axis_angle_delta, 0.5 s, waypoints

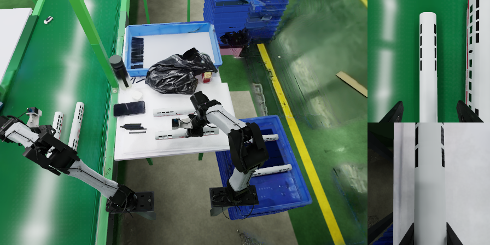R 287 -37 75, -1 46 -89, 100 3 0, 34. L 327 629 75, 48 2 -88, 6 -100 2, 65. Camera -145 -2 990, 47 -2 -88, -6 -100 0

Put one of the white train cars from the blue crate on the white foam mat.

right position: -0.6 0.5 0.5; rotation: 0.82 0.51 0.25 2.4; gripper: 2.3
left position: 0.0 0.0 0.0; rotation: -0.78 0.29 0.55 0.3; gripper: 6.6
